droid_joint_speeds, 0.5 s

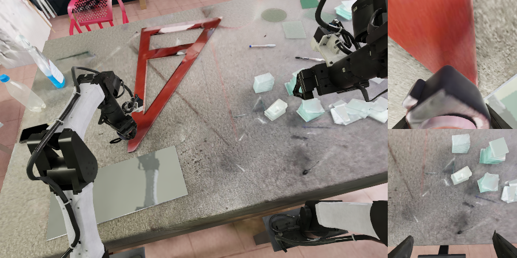R joints -13 78 99 -84 -5 -10, 277 -346 307, 46 -1 -89, -1 -100 0, 92. L joints -11 138 127 -82 0 38, 449 217 66, -5 1 -100, -75 -66 3, 72. Camera -9 -13 700, 53 -4 -85, -21 -97 -9

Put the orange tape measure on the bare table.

[0.00, 0.00, 0.00, 0.00, 0.00, 0.00, 0.00, 0.59, -0.27, -0.32, 0.04, -0.02, 0.38, 0.67]
